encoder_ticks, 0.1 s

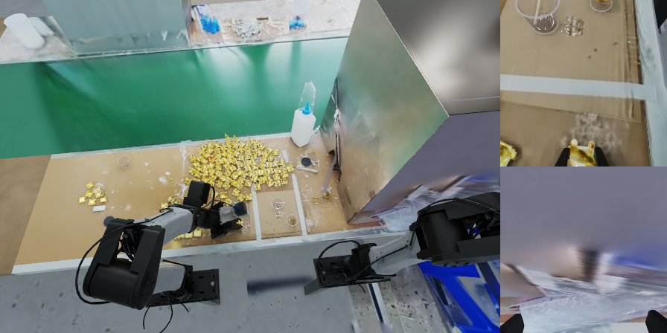R joints -98 94 80 -86 -56 -104, 105 -531 224, 84 -2 -55, 0 -100 3, 95. L joints -18 80 21 -11 41 61, 173 77 15, 3 -70 -71, -100 -6 1, 20. Camera -93 47 840, 50 -3 -87, -10 -100 -2
938,3118,2963,1073,1411,869,95,1844,2958,2284,1919,2520,2742,20

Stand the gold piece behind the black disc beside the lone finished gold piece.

938,3118,2963,1073,1411,869,95,1847,2955,2285,1910,2517,2743,13
